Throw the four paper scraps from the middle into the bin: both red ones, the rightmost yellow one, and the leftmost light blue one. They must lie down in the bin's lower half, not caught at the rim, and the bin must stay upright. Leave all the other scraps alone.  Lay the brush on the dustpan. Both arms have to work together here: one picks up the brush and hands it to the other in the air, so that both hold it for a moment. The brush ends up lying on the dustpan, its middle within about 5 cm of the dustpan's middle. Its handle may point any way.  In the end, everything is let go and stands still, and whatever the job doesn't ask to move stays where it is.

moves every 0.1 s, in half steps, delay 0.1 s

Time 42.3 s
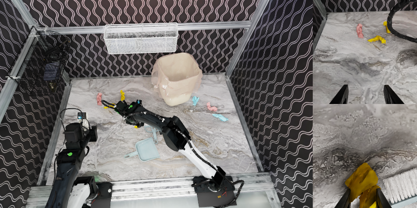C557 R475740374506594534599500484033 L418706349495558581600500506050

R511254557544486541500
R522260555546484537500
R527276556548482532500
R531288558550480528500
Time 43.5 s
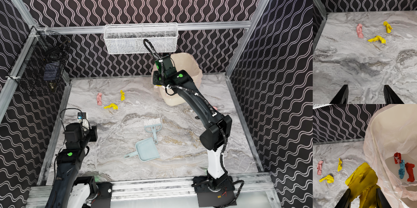C557 R507674405475567570596524512033 L418706349495558581600500506050

R602440599532478476500
R591476588518476468500
R559508562502476468500
R537534534488478470500
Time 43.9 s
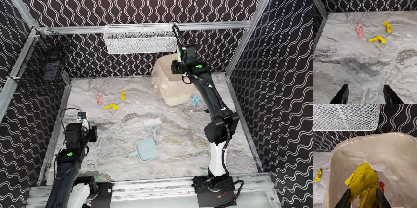C557 R529672421479564574598510519032 L418706349495558581600500506050

R514524512488482477500
R505504501493486485500
R503478498503492493540
R498460501511494498540
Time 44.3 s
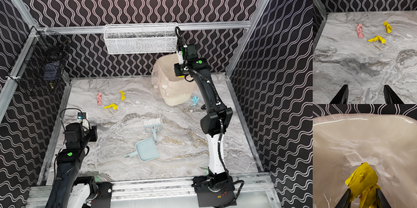C557 R533683423482576562596501527040 L418706349495558581600500506050

R497452507514498501529
R497448511516500504507
R497446514516500504500
R495448515516500504500
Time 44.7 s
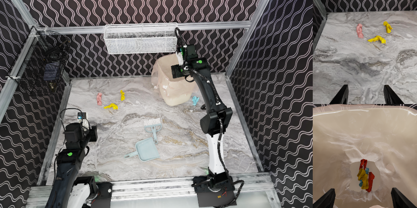C557 R533683422482577560596500529077 L418706349495558581600500506050

R497456514516500504500
R497478507508502502500
R498492504
R499488503
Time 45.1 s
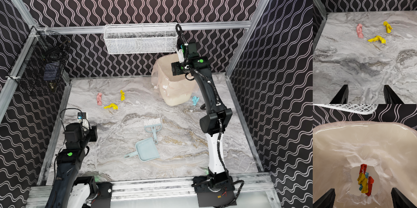C557 R533679423480574564596500529077 L418706349495558581600500506050

R502488503
R502488503
R499488503
R499490503
R501492502
R501496502
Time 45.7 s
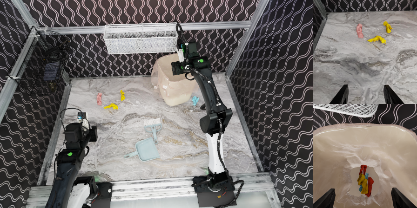C557 R533678424480573565596500529077 L418706349495558581600500506050

hold
hold
hold
R491492482499498503495
R481486465496498505495
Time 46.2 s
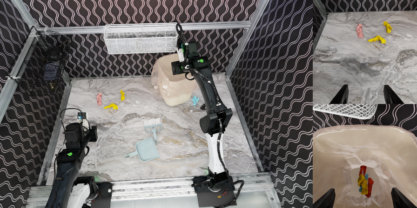C557 R533678424481573566596500528077 L418706349495558581600500506050

R464476426491496508494
R444458393490494511495
R422452360484492512494
R409448347481492514494
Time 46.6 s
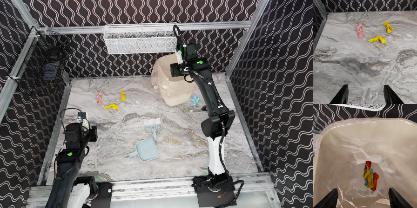C557 R528675415477574563596504529069 L418706349495558581600500506050

R411470341471496510494
R417502337461498505494
R429542337450500498494
R441564337445500494494
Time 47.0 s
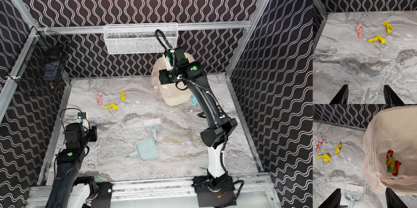C557 R511667393468577555593514534060 L418706349495558581600500506050

R463598351440502485494
R480630363435504478494
R492658390432506473494
R493674408433506471494
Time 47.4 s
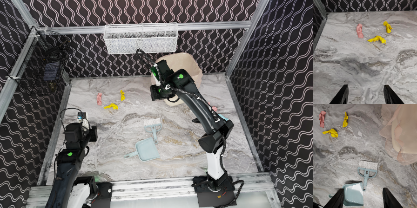C557 R502680373472590534594517531052 L418706349495558581600500506050

R489678425436506471494
R483692433434504468494
R486698434434504465494
R492690430439504465500
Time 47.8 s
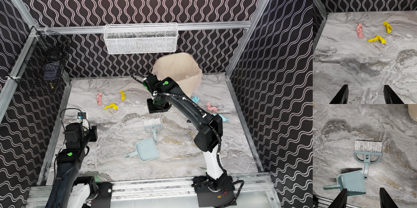C557 R500704365485598509596513523043 L418706349495558581600500506050

R505660431447502467500
R511632437455502471500
R513598448464500475500
R518580452469500479500
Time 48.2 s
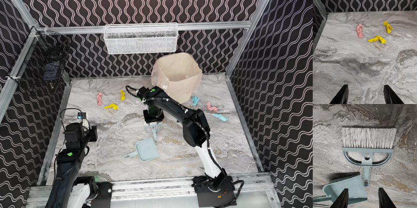C557 R497726360496599490598506519041 L418706349495558581600500506050

R519554454474498481500
R518538456477498486500
R519528458479498485500
R519526458480498486500
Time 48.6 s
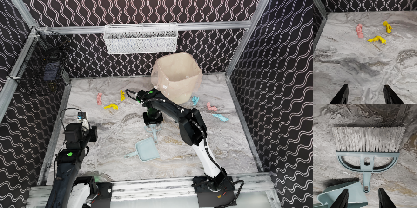C557 R497732360499599486598504518041 L418706349495558581600500506050

R521526457480498486500
R521526457480498486500
R520524460480498486500
R518518468484498489500
R515508479490498492500
R510498489495498496500
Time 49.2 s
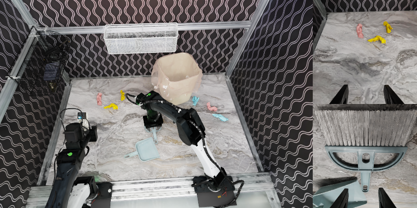C557 R499735355504598479598501519041 L418706349495558581600500506050

R505494497
R502494499
R499494503
R498496504
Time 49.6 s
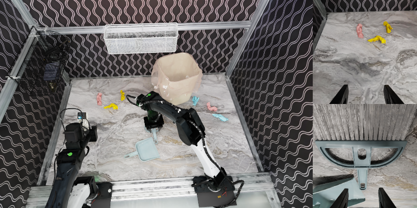C557 R500735354505597477598499519041 L418706349495558581600500506050

R498496504
R498496504
R498496504
R498496504
R498496504
R498496504
R498496504
R498510504
R495524503
R497536502
R497546499
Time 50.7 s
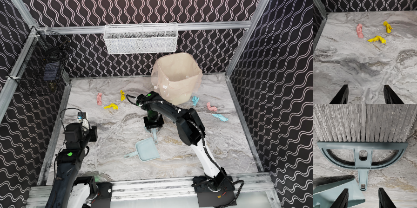C557 R499736354505597477598500519041 L418706349495558581600500506050

R499546498
R497540499
R497538499
R499536498
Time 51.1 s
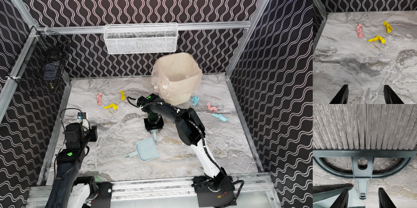C557 R500740354505597478598500519041 L418706349495558581600500506050

R498532497
R500530496
R500524496498502497493
R501522495498502497493
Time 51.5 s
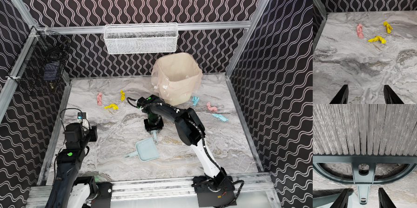C557 R499742354504598478598500520039 L418706349495558581600500506050

R502522496498502497486
R502522496498502497486
R502520496498502497486
R502516496498502497486
